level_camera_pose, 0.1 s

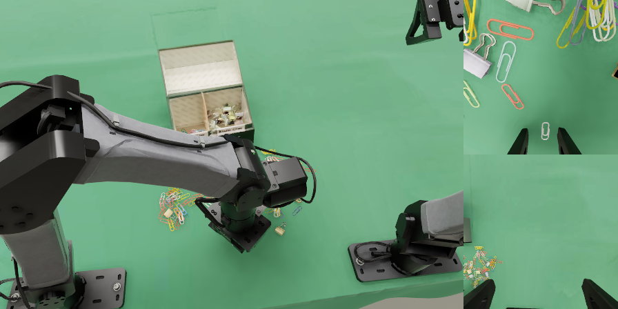R 340 325 461, -7 90 44, 99 2 11, 92. L 9 608 224, -2 100 -1, 76 1 -65, 32. Camera 622, 0 82 57, 100 0 0
R585581365493590544599502511092 L502652306498600499576501435032

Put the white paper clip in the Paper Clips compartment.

L503653306500600500576500435027
